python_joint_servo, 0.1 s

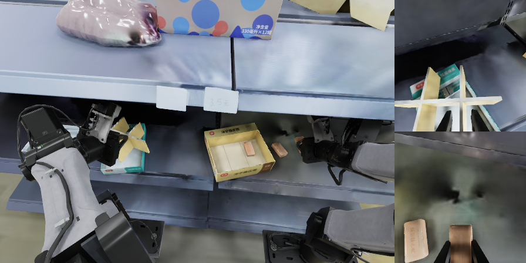R joints -22 72 20 5 -24 -27, 295 -268 43, 72 16 -68, 24 -97 2, 23. L joints 43 40 21 -35 48 48, 213 266 115, 79 -26 -55, -34 -94 -4, 24. Camera -125 41 574, 64 3 -77, 8 -100 2
right.servo_j([-0.383, 1.262, 0.348, 0.081, -0.421, -0.477])
right.gripper.move(0.023)
left.servo_j([0.755, 0.694, 0.375, -0.611, 0.836, 0.846])
left.gripper.move(0.024)

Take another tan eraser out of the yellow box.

right.servo_j([-0.402, 1.327, 0.370, 0.099, -0.454, -0.510])
right.gripper.move(0.017)
left.gripper.move(0.023)
